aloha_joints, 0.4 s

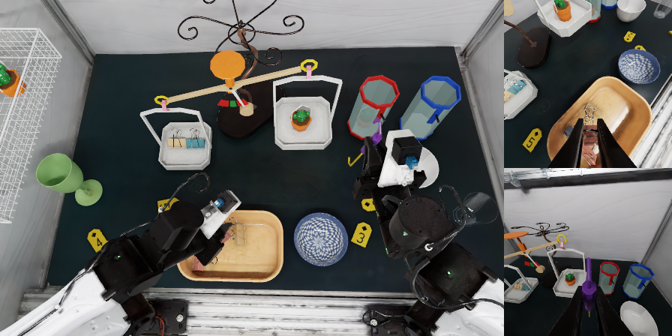R joints 43 47 40 1 37 4, 288 -173 320, 99 11 -9, 11 -99 -1, 14. L joints -48 51 40 -36 -2 2, 185 110 161, 48 -48 -73, -74 -67 -4, 17. Camera 9 0 876, 39 7 -92, 2 -100 -7
[-0.838, 0.884, 0.694, -0.632, -0.034, 0.029, 0.19, 0.757, 0.827, 0.694, 0.025, 0.649, 0.076, 0.16]

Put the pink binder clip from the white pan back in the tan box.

[-0.924, 0.997, 0.721, -0.584, 0.161, 0.235, 0.11, 0.757, 0.827, 0.694, 0.025, 0.649, 0.076, 0.00]
